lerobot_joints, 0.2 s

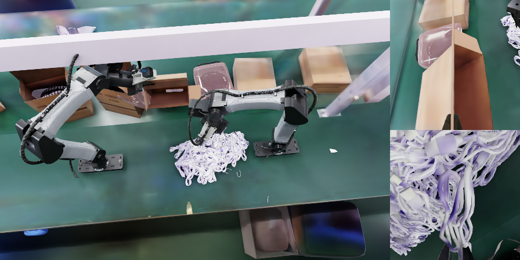R joints 75 96 74 -68 0 -63, 77 -114 118, 1 -1 -100, 67 74 0, 13. L joints -38 74 72 -43 28 48, 227 121 284, 20 -76 -62, -95 0 -30, 2. Camera -306 -7 1048, 39 -3 -92, -9 -100 -1
{"right_j1.pos": 75.0, "right_j2.pos": 96.3, "right_j3.pos": 74.4, "right_j4.pos": -68.5, "right_j5.pos": 0.3, "right_j6.pos": -62.7, "right_grip.pos": 14, "left_j1.pos": -38.2, "left_j2.pos": 73.9, "left_j3.pos": 72.5, "left_j4.pos": -43.4, "left_j5.pos": 28.4, "left_j6.pos": 47.8, "left_grip.pos": 2}

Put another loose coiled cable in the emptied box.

{"right_j1.pos": 75.1, "right_j2.pos": 94.2, "right_j3.pos": 75.5, "right_j4.pos": -71.8, "right_j5.pos": -0.1, "right_j6.pos": -62.7, "right_grip.pos": 0, "left_j1.pos": -38.2, "left_j2.pos": 73.9, "left_j3.pos": 72.5, "left_j4.pos": -43.4, "left_j5.pos": 28.4, "left_j6.pos": 47.8, "left_grip.pos": 0}
